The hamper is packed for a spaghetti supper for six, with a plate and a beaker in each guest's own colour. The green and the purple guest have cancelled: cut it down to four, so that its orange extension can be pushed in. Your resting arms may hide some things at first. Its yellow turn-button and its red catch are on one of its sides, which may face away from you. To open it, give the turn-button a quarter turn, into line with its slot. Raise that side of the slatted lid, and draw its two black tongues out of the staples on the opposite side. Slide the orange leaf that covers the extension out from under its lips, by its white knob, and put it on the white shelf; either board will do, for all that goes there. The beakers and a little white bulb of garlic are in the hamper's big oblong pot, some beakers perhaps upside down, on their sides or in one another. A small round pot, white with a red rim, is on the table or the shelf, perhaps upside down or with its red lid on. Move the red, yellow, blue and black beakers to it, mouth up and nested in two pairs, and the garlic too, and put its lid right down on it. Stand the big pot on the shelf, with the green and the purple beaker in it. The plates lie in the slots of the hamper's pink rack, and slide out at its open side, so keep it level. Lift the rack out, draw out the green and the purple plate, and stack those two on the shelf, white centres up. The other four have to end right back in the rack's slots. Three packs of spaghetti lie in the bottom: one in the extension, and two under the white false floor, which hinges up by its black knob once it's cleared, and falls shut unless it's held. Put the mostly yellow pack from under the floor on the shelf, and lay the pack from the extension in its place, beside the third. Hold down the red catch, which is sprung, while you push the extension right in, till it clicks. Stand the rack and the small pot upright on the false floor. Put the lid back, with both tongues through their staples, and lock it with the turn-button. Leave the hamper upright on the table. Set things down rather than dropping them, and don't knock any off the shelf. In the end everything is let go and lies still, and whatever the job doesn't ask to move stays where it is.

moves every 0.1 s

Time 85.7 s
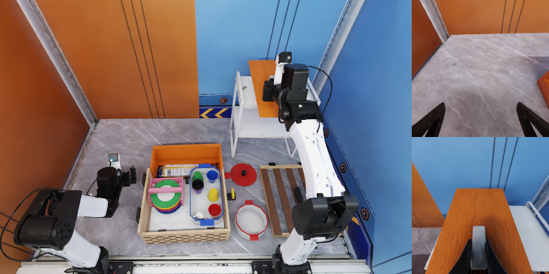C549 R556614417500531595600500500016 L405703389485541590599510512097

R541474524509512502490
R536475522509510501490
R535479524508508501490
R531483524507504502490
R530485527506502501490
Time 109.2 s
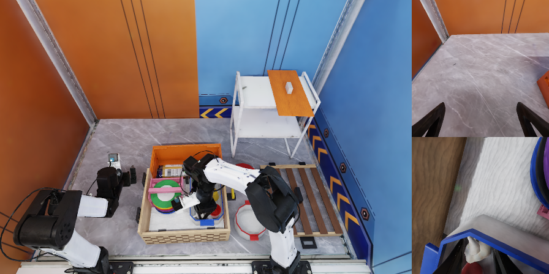C549 R491706335483593467465526590037 L405703389485541590599510512097

R501500500499500500495
R501500500499500500495
R501500500499500500495
R501500500499500500495
R501500500499500500495
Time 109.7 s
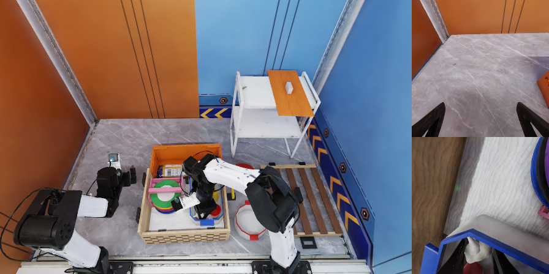C549 R491706335483593467465526590034 L405703389485541590599510512097

R501500500499500500508
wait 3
R501490501502500502500
R502480503505501505500
R503469505507502508500
R504459507510502510500
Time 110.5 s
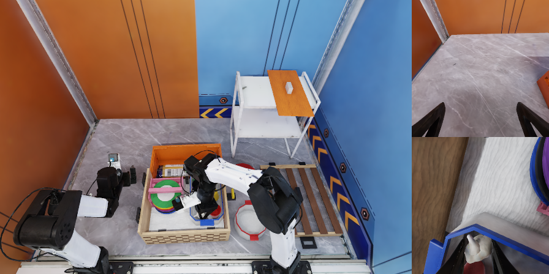C549 R492704336481593469465524591034 L405703389485541590599510512097

R506453509511506511500
R507454508511510511500
R513460505506517507500
R518466502503523505500
R521471499500526503500
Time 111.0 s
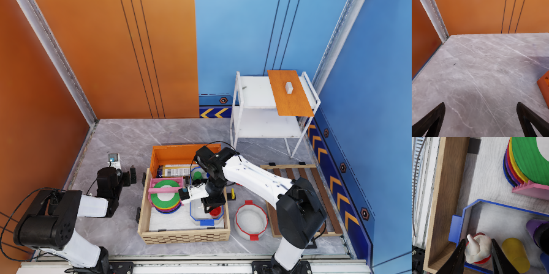C549 R497691337471593480478514597034 L405703389485541590599510512097

R523474496498528502500
R522474497498528502500
R522475498499528502500
R520476500500528503500
R520478501501528503500
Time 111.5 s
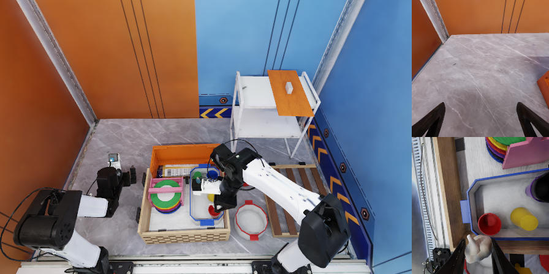C549 R506684335467593485507518598034 L405703389485541590599510512097

R520481502501528503500
R520484502501528503500
R521489503501528502500
R521492504501528502500
R520497508503528503500
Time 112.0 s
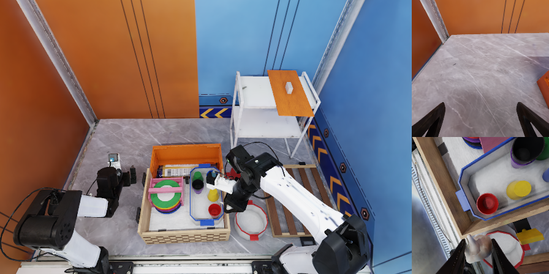C549 R516681333463593493542523588034 L405703389485541590599510512097

R518499511505528504500
R518504512506527504500
R518506514507527504500
R518510514507526503500
R517512513507525503500
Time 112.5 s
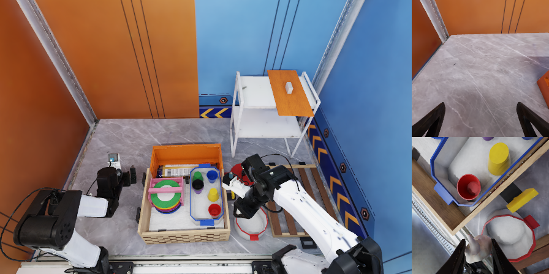C549 R525688331464593501567525570034 L405703389485541590599510512097

R515511514507523503500
R514510514507521503500
R513507514507519502500
R512507513507517502500
R511506512507515502500
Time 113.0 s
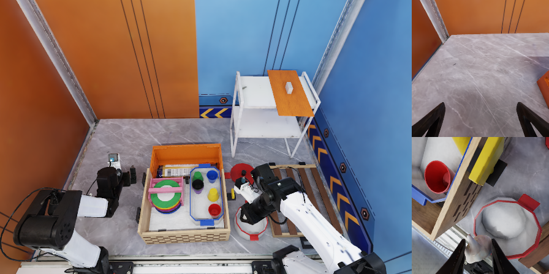C549 R531695329466594506581526553034 L405703389485541590599510512097

R510505512507514502500
R506500514508510501500
R504499514508509501500
R504499514508508501500
R504499513508507501500
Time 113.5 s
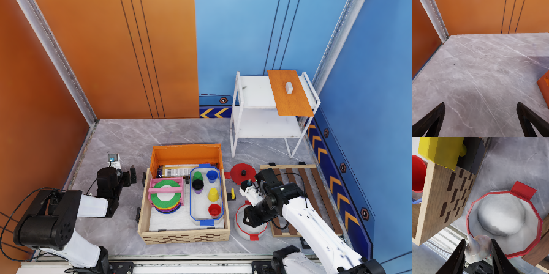C549 R535698328467594507586527543034 L405703389485541590599510512097

R505499513508507501500
R504499514509507501500
R503498515509506501500
R503497515509506501500
R503497515509505501500
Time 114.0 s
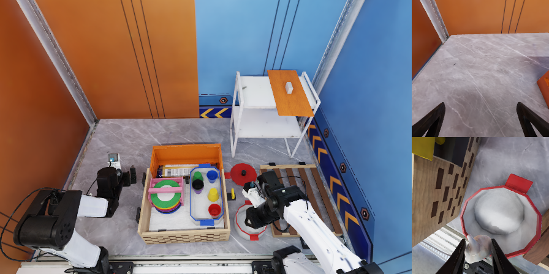C549 R537701327468594508589527537034 L405703389485541590599510512097

R503496515509505501500
R502495515509503501500
R500494515510503501500
R500494515510502501500
R499494515509502501500
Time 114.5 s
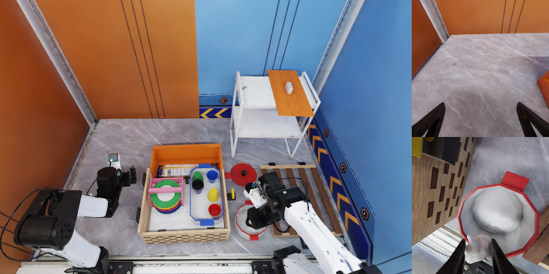C549 R537701327468594509590527535034 L405703389485541590599510512097

R499494515509502501500
R499494513508502501500
R500495510506501500500
R500498506503501500500
R500500503
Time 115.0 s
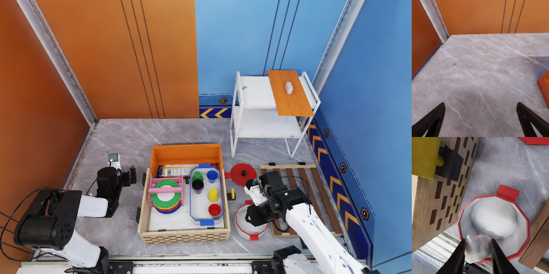C549 R537700331468593516590525536034 L405703389485541590599510512097

hold
hold
hold
hold
hold
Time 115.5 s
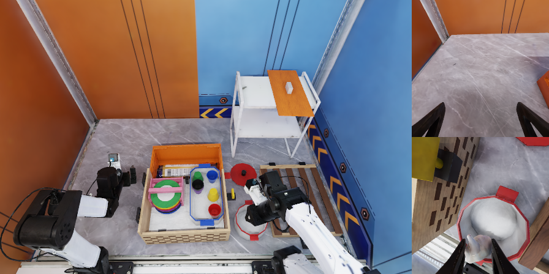C549 R537700331468593517590525536034 L405703389485541590599510512097

hold
R497507506503500501500
R493515513506501502500
R493522512505501502500
R493524510504500501500
R492520509504499501500
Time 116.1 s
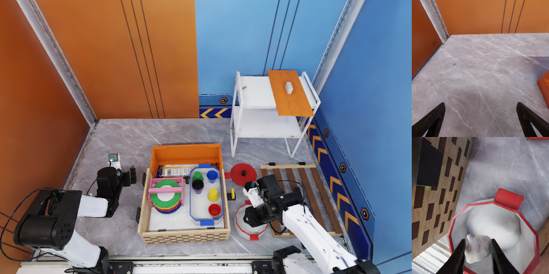C549 R536707333468593518590525535034 L405703389485541590599510512097

R492519508504499501500
R493516507503499501500
R494515506
R495512506
R495511505
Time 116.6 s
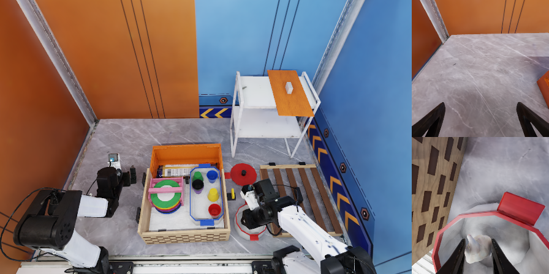C549 R535714333467593518590525535034 L405703389485541590599510512097

R495510504
R495509503
R496506503
R497505501501499500500
R498505498499499499500
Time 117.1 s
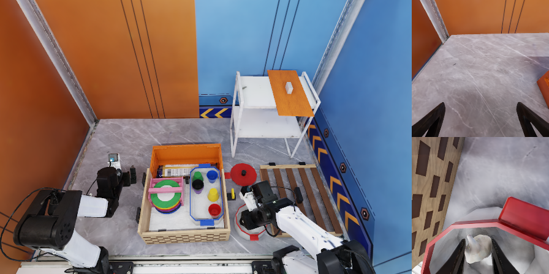C549 R534717334467592519590525535034 L405703389485541590599510512097

R499506495
R500507493497499499500
R500505495
R499503497
R499502498
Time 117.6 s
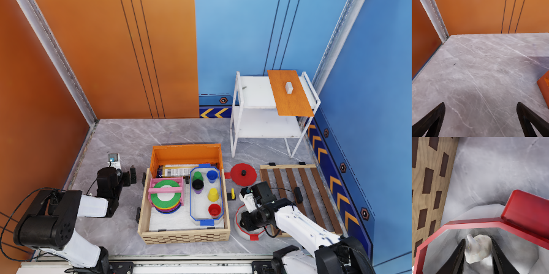C549 R535719333468593517591525534034 L405703389485541590599510512097

R498501498
R498501498
R498501498
R499501498
hold
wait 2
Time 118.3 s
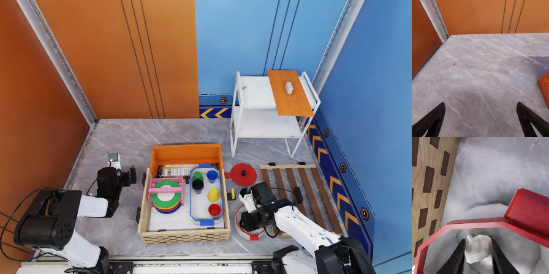C549 R534719333468593517590525535034 L405703389485541590599510512097

R500500499500499500514
R500500499500499500508
hold
R501502498
R501501498
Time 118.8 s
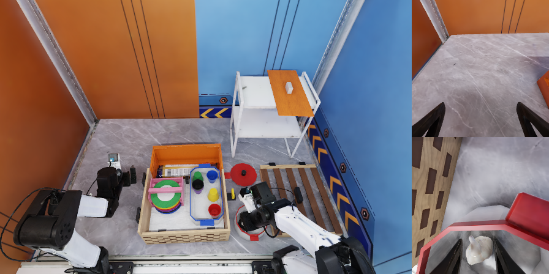C549 R534719333467593517590525535042 L405703389485541590599510512097

R501501498
R501501498
R504495491497500498500
R508488484494499497500
R509480483494499498500
R507473489496499499500
R505466495498500500500
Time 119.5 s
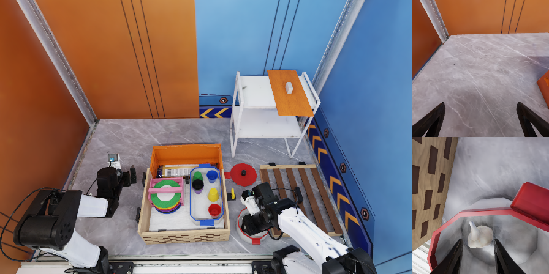C549 R536715328470595512591525535042 L405703389485541590599510512097

R505462496498500500500
R503454500498507496495
R500448503497514492495
R489445507498517489495
R481447509498519489495
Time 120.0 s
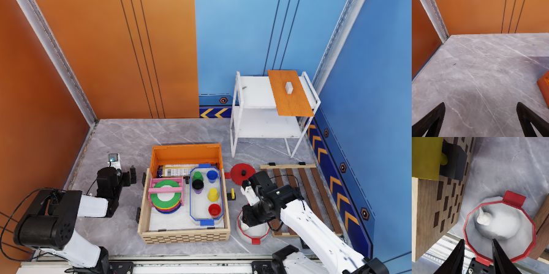C549 R533697330477596514594518530035 L405703389485541590599510512097

R477454508498519489495
R476459509498519489495
R475467509498518490495
R473471510500518491495
R473480510500517491495
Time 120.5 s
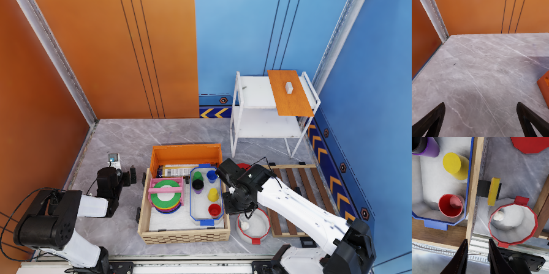C549 R519685333492599512598506517027 L405703389485541590599510512097

R474487509500515492495
R474492509500514494495
R474494509500512497500
R482494507501510499500
R485495507501508499500
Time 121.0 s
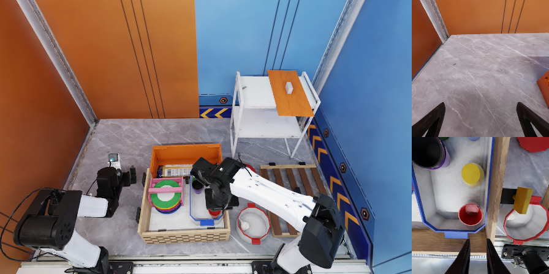C549 R509685335500600509600500508021 L405703389485541590599510512097

R485496507502508499500
R486495507502506499500
R487497506502506499500
R488497507502506499500
R490495507502505499500
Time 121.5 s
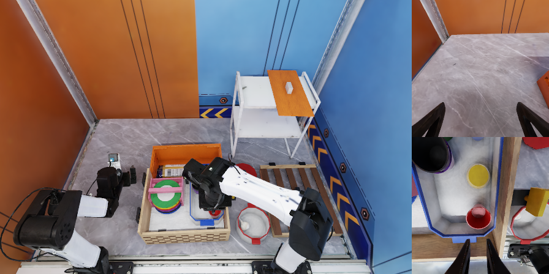C549 R504687336503600508600497503021 L405703389485541590599510512097

R490496507502505499500
R491496506502505499500
R493495506502504499500
R493496505502504499500
R493496505501504498500
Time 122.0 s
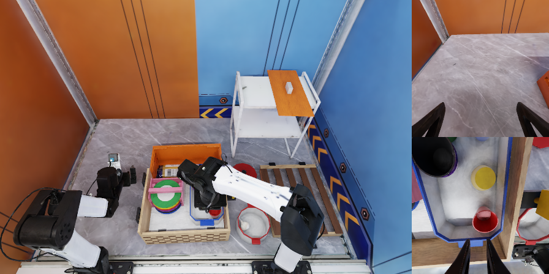C549 R501689337505600507600495500021 L405703389485541590599510512097

R494495505501503498500
R494495505501502498500
R495495504
R496494503
R497493503
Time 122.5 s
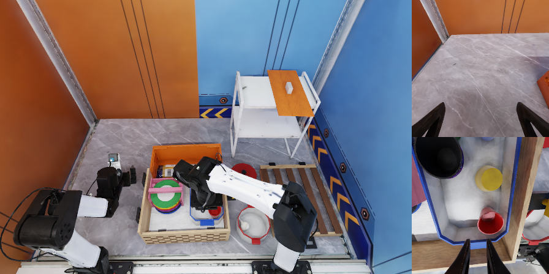C549 R499690337507600507600493500021 L405703389485541590599510512097

R499493503
R500493504502502500500
R500493504
R500493504
R500494503
R500496502
R501499501
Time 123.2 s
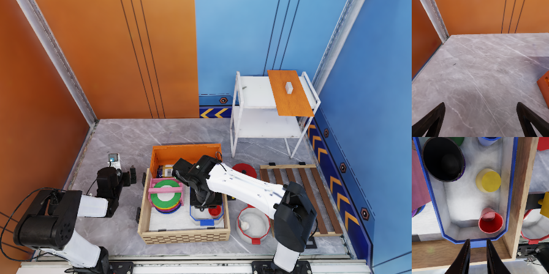C549 R499688338506599508600494499021 L405703389485541590599510512097

hold
hold
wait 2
R500507500499500498500
R500514500497501496500
R501518500496501494500
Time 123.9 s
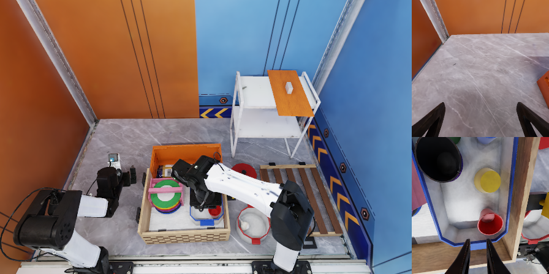C549 R499690338510599506600490498021 L405703389485541590599510512097

R501519500496501494500
R501516499497501495500
R502514499497501496500
R502509499498501497500
R502509499498501497500
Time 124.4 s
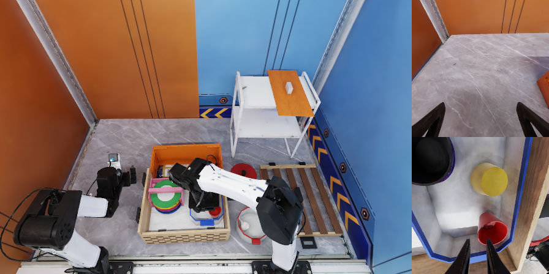C549 R499696338516599502599484498021 L405703389485541590599510512097

R501509499498501497500
R501508499
R501508500
R501507500498500498500
R501508500
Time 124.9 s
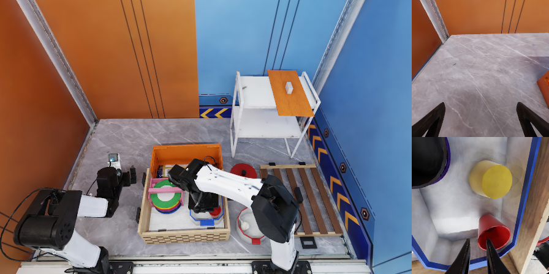C549 R499699338519598500598481497021 L405703389485541590599510512097

R502509500498500497500
R501506500
R501504500
hold
hold
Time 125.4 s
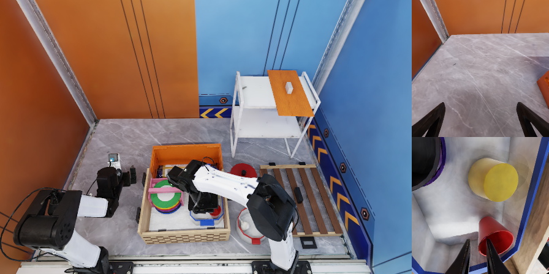C549 R499700338521598499598479498021 L405703389485541590599510512097

hold
R501501500500500500495
R501501500500500500495
R500501500500500500494
R500501500500500500494
R501501500500500500495
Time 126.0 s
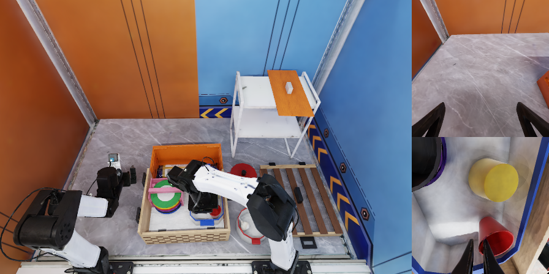C549 R499700338521598499598479497012 L405703389485541590599510512097

R501501500500500500495
R501501499500500500495
R501501499499500500495
hold
hold
R501501498
R501501498499500500507
hold
hold
R501501498
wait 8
R501491499502500502500
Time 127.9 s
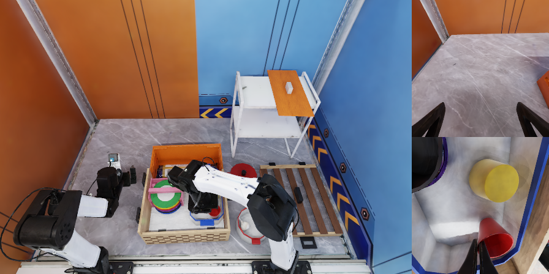C549 R499700338520598499598480497004 L405703389485541590599510512097

R501481499504500505500
R502471499506500508500
R499461501509500512500
R499454501510500513500
R500454501509500512500
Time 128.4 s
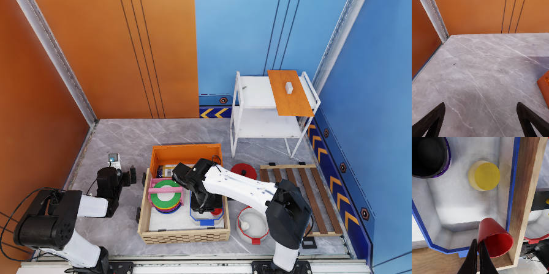C549 R500692336511599505599489496004 L405703389485541590599510512097

R507452497505500506500
R512448493502500502500
R522450494501509500500
R533455494500517500500
R530468495500516500500
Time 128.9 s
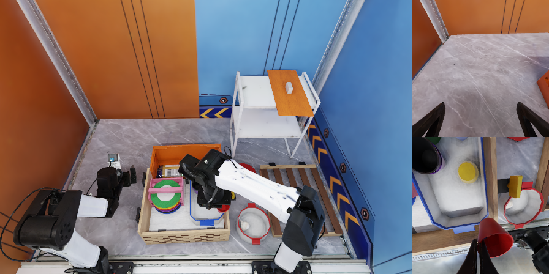C549 R506680334510599504599490491004 L405703389485541590599510512097

R529478497501517501500
R528487499502517502500
R534495498501518501500
R539501496499518499500
R531506498500515500500
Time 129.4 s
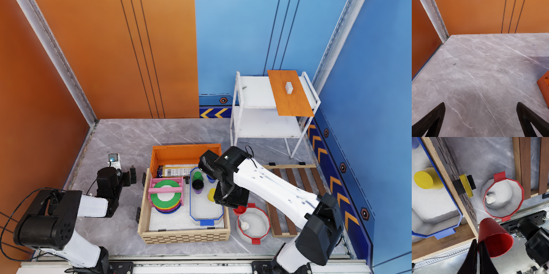C549 R521679332513599497594487468004 L405703389485541590599510512097

R523510502502512502500
R516512504503510502500
R512512506504509502500
R509511506504508502500
R509510506504507502500
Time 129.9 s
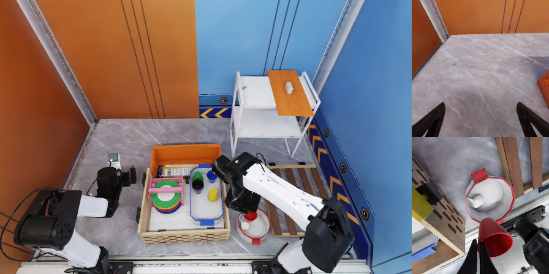C549 R530687330516598491589482458004 L405703389485541590599510512097

R508507505504506502500
R508505504504505501500
R503500505504504501500
R503499505504504501500
R503499505504504501500
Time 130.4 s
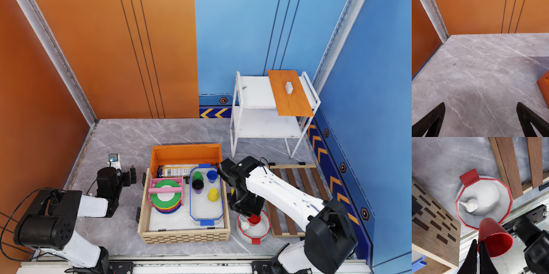C549 R534691329516598489587480455004 L405703389485541590599510512097

R504499504504504501500
R504499504504503501500
R503498505504503501500
R503497505504503501500
R503497505503503500500
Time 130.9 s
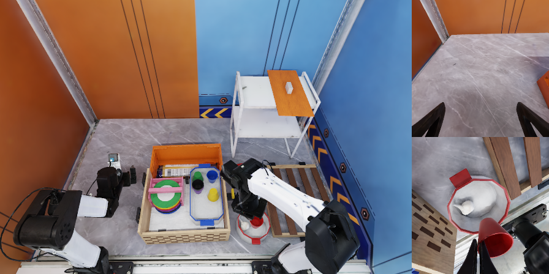C549 R536693328517598487585479453004 L405703389485541590599510512097

R504497504503503500500
R502496505503502501500
R501496505504502501500
R499494506504501501500
R499494506504501501500
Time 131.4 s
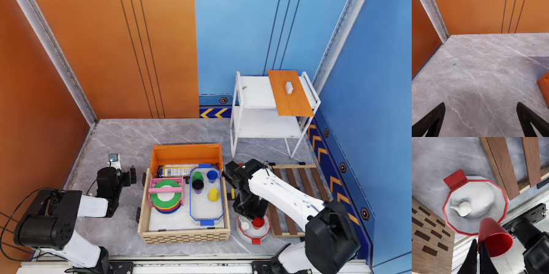C549 R537695327517597486584478451004 L405703389485541590599510512097

R498493506504501501500
R498493506504501501500
R498493506504501501500
R499494506504501501500
R499495506503501501500
R499496505
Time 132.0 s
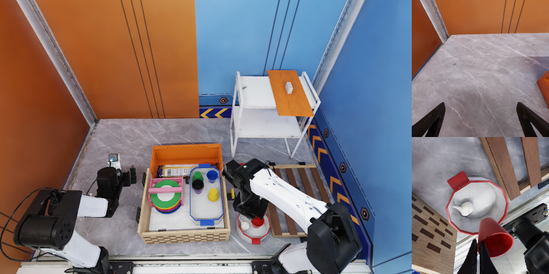C549 R537693328516598488584480450004 L405703389485541590599510512097

R500498503
hold
hold
hold
R499509501502499501500
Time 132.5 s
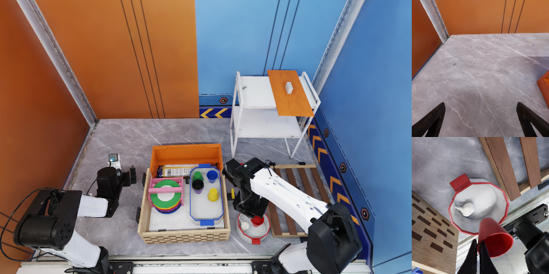C549 R537693329516598490584481449004 L405703389485541590599510512097

R498517501503500502500
R500525497
R503528493
R502527495
R501526497
